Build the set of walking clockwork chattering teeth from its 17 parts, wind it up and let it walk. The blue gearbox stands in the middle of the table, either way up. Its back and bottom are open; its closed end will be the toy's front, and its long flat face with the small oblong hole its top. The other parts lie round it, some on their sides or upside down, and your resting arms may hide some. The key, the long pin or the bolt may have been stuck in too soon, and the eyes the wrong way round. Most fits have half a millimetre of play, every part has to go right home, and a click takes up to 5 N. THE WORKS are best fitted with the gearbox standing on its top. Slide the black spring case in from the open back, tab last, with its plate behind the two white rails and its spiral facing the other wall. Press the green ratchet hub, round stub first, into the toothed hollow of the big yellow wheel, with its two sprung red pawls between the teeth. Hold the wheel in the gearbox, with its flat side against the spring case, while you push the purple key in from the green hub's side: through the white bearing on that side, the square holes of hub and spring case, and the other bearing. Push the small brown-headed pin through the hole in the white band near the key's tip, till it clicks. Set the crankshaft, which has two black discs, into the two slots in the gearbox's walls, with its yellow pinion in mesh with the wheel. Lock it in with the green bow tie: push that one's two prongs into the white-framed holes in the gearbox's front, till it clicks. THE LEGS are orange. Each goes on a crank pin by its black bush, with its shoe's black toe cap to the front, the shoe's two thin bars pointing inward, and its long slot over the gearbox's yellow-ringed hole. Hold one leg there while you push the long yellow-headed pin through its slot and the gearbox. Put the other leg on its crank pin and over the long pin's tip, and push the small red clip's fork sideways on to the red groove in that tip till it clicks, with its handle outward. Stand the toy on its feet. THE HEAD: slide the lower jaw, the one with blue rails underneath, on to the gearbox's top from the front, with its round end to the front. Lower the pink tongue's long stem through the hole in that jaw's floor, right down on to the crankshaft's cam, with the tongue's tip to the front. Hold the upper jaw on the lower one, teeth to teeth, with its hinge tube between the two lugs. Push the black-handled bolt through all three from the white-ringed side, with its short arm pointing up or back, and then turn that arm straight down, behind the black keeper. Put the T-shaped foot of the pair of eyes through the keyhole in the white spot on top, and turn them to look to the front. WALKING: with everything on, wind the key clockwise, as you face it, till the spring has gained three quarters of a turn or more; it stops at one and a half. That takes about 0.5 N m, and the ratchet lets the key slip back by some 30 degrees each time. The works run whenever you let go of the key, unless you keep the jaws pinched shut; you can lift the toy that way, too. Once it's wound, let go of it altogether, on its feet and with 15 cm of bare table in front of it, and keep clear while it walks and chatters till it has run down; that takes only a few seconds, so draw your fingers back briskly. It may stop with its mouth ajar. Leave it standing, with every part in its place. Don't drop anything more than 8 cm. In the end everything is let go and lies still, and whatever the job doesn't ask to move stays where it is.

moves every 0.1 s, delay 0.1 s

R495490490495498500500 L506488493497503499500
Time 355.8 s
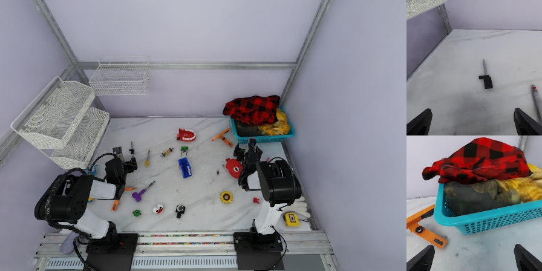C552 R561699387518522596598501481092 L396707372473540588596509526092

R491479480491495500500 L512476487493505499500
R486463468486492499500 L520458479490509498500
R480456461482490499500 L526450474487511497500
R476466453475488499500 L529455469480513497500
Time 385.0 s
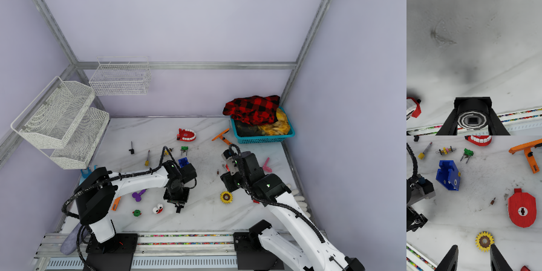C552 R522675330461577551587513547036 L474712315509599486598489486033

R459491519515522525500 L509461533510494472490
R459489519516522526500 L510461533510494472490
R460488520516523527500 L513458535511494470490
R460487520517523528500 L515456536512494470490
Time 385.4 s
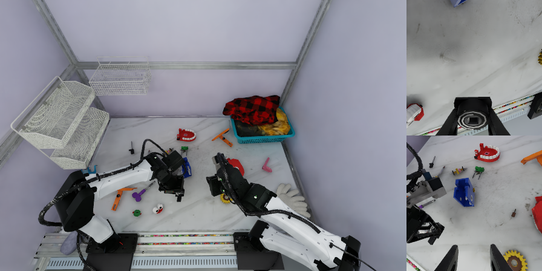C552 R507677330455564563589525539036 L474703325532595493595468494033

R461485519517522528500 L515454536513494469490
R463483518517522529500 L515452536514494469490
R468479517516521528500 L515450537514493468490
R475478516514519526500 L515449536514493469490
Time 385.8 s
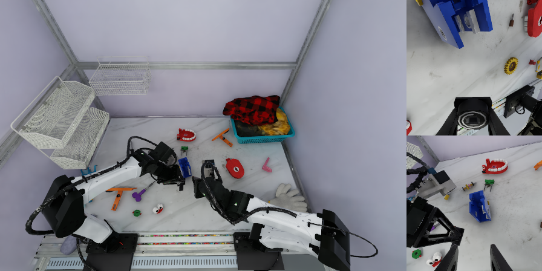C552 R493680332454549574588536531036 L476695334553585502585447499033

R487479514511515521500 L515456528512495475490
R498482511509512516500 L514457525512496477490
R504486508506509511500 L512459522512496478490
R506491506505506507500 L509459522512495479490
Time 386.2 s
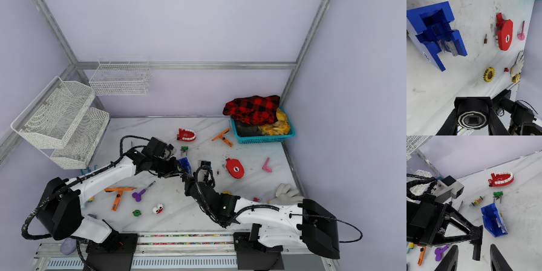C552 R486676335456535583584547525036 L478689341568573509573432501033

R506496504503505504500 L508459521511496480490
R505498503503504503500 L509459519512497482490
R506499503502504502500 L508461517511497484490
R504500502502503502500 L507464514511497485490
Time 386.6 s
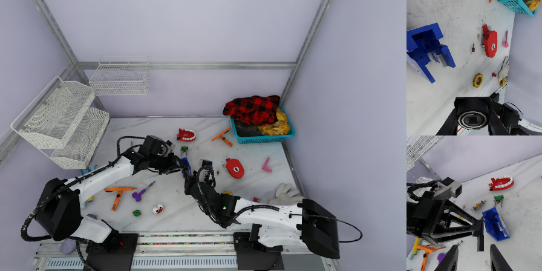C552 R487675335457532584584549524036 L479685346575565514565424502033

R503499501 L505465514510497486490
L504466514510497486490
L504464514511497487490
L504467511511498488490
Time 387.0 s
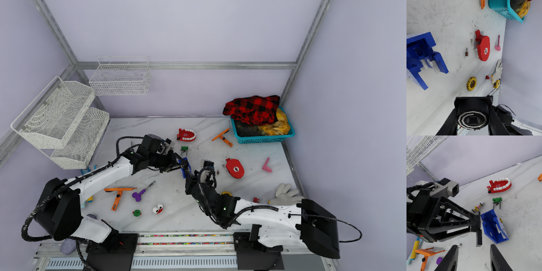C552 R488674336459530586583550523036 L480683348579560517560420503033

L504469508510499490490
L503471506510499491490
L502472506509499492490
L502472506509499492490
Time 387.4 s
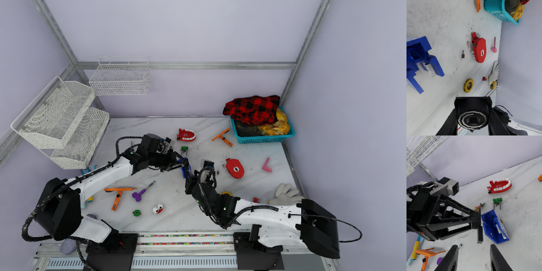C552 R488674336459529586583550523036 L480682349580557518558418503033

L502472506509499493490
L502475505509499493490
L502482505507500495490
L502490504504500497490
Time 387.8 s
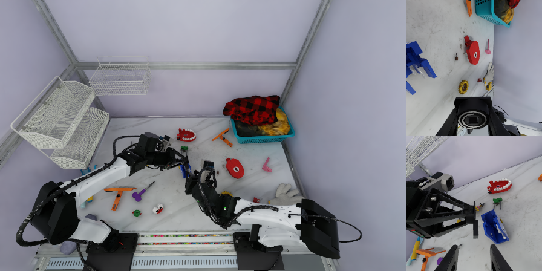C552 R488674336459529586583550523036 L481677350583552521554416499033

L501497503
hold
hold
hold
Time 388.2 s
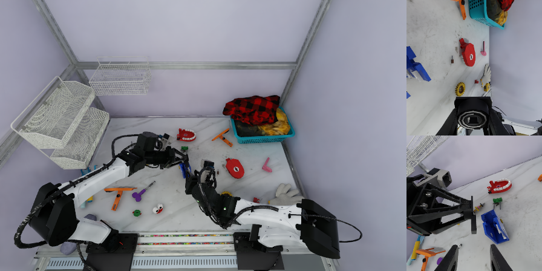C552 R488674336459529586583551523036 L481675350584550523552415497033

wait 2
R497503505500498500500
R494505511
R491506516501497500500
R489506518501497500500
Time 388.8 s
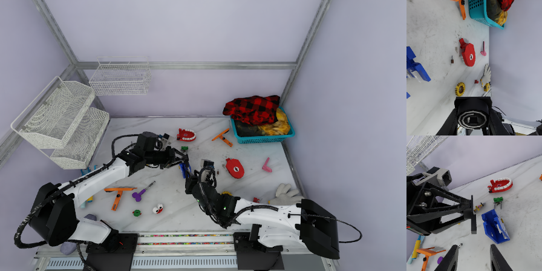C552 R487675337458530585583551523036 L481675350584550523552414497033

R489502514502497501500
R489498511502497502500
R489495511502498502500
R490496512502499502500
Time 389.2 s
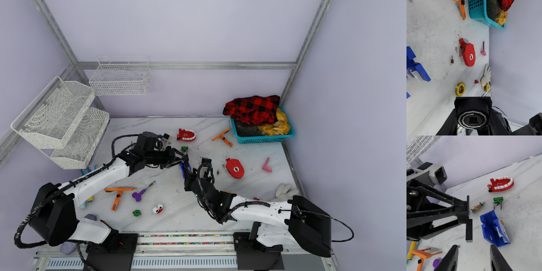C552 R486678340457531585583550524036 L481675350584550523552414497033

R491495511502499502500
R490491512503499503500
R490489513503499504500
R490489513503499503500
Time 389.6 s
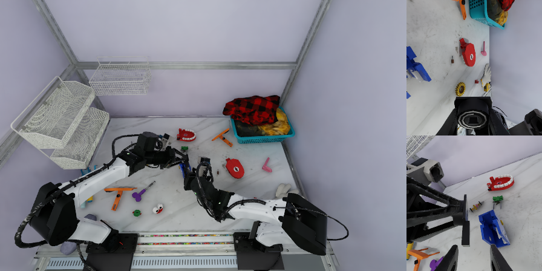C552 R485681342457532584584549524036 L481675351584550523552415497033

R490488510503500503500
R491486508503499504500
R492486507503500504500
R493487507503500503500
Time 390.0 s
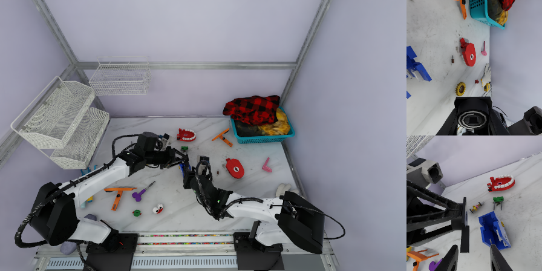C552 R484681343456532584584549525036 L481675350584550522552415497033

R493488507503500503500
R495489506502500503500
R497493504
R498497501
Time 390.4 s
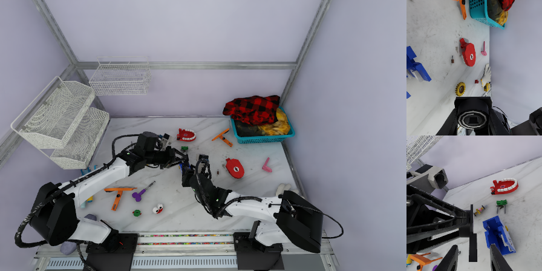C552 R483678345456529585582551526036 L481675351584550522552415497033

hold
hold
hold
R500501500500500500464
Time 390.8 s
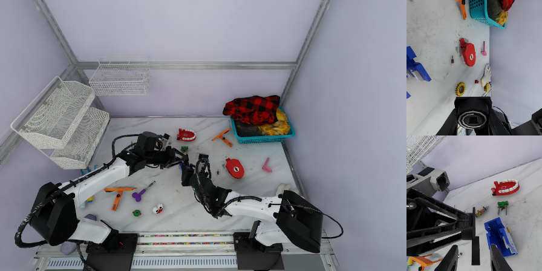C552 R482678345455529585582551526036 L481675351584550522552415497033

R500501500500500499464
R500500500500500500485
R499499499500499500494
R500499499500499500494
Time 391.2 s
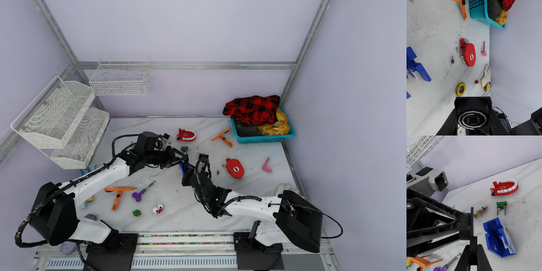C552 R483678346456529585582551525007 L481675351584550523552415497033

R500499499500499500494
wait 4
L500500500501500500516
L500500500501500500516
L500500500501500500515
hold
R502500501
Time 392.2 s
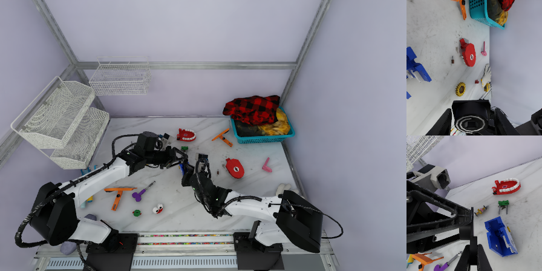C552 R482678345454529584582551527007 L481675351584550523552415497047

R502501501
R502501501
R502501501
R502501501
R502501501
R502501501
